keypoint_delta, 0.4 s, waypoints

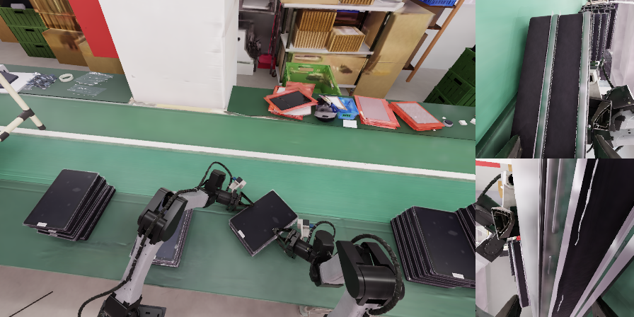R 183 841 338, -74 30 60, 27 95 -13, 61. L 75 841 462, 94 26 -21, 22 -96 -18, 61. Camera 890, 2 75 66, 100 -3 0

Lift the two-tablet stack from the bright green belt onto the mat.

R501499496498497501501506499 L507497493502496498500505499
